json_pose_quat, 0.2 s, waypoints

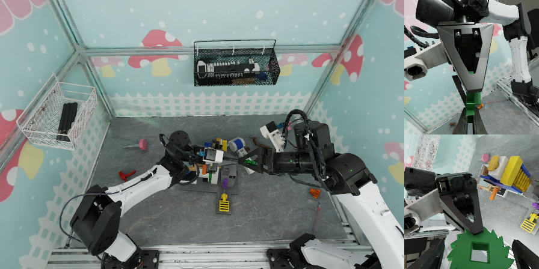R 198 -96 371, 32 79 -53, 31 -61 -73, 82. L 211 -69 360, -25 -96 10, -84 17 -51, 8. Camera -121 48 892, 63 -1 -77, -1 -100 0
{"right": {"position": [0.198, -0.096, 0.371], "rotation": [0.434, -0.871, -0.069, -0.218], "gripper": 0.082}, "left": {"position": [0.211, -0.069, 0.360], "rotation": [0.447, 0.253, -0.619, 0.594], "gripper": 0.008}}

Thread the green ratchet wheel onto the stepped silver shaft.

{"right": {"position": [0.198, -0.099, 0.372], "rotation": [0.431, -0.873, -0.064, -0.221], "gripper": 0.081}, "left": {"gripper": 0.000}}
